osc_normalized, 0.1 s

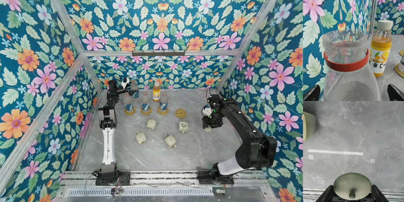R 261 -291 158, -2 0 -100, 6 -100 0, 52. L 647 218 144, 39 -92 -8, -92 -39 -1, 92. Camera -107 71 888, 63 0 -78, -1 -100 -1

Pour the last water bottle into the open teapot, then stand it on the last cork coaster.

[0.000, 0.000, 0.000, 0.000, 0.000, 0.000, 0.12, 0.000, 0.000, 0.000, 0.000, 0.000, 0.000, -0.99]
